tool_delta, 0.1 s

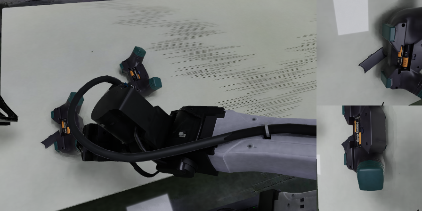R -62 453 164, -58 78 24, 81 53 24, 72. L -250 451 207, 41 91 12, 87 -42 26, 13. Camera 562, 12 86 50, 99 -14 0

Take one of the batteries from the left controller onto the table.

R499499509500501500500 L499504504498499499499
